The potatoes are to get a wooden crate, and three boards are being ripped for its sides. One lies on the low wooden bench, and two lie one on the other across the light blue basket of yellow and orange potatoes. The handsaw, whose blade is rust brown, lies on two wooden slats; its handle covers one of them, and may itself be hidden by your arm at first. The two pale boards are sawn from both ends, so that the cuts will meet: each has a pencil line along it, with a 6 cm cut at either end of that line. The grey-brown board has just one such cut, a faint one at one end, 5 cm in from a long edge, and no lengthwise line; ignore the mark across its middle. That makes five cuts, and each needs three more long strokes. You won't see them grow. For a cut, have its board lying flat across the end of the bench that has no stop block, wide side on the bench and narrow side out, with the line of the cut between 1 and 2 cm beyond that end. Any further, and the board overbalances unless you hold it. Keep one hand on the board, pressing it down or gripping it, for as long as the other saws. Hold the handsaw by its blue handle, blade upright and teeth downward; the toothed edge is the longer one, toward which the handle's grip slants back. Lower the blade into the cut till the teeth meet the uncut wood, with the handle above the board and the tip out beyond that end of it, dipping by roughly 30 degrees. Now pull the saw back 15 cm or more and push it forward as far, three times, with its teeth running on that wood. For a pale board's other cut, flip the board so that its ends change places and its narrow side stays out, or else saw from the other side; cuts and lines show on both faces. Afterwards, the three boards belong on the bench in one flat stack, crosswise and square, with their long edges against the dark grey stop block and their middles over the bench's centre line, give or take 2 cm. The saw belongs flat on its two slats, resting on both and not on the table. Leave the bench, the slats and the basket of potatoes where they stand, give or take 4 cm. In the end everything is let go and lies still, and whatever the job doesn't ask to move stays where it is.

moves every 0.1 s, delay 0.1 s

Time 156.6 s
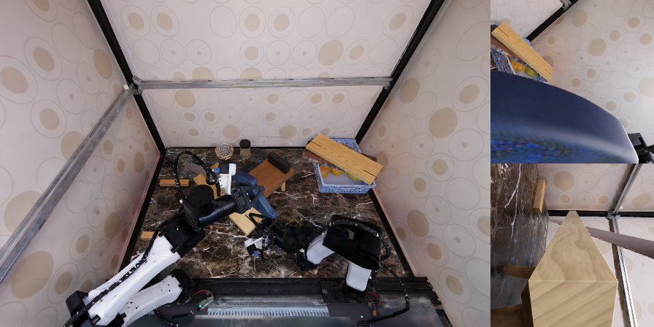C550 R501689341422499563500400499019 L509630334586506551535420451028

R501503499 L498502504
R501503499 L498502504
R501503499 L498501504
R501504499 L498501504
R501503499 L498501503
R501503499 L498501503
R501503499 L499501503
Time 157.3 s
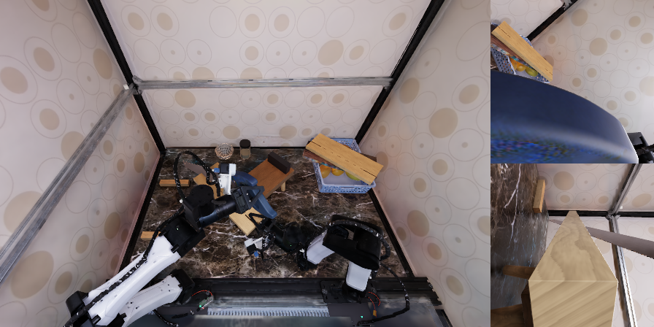C550 R501689341422499563500400499019 L509630334586506551535420451028

R501503499 L499501502
R501503499
R501503500
R502503500
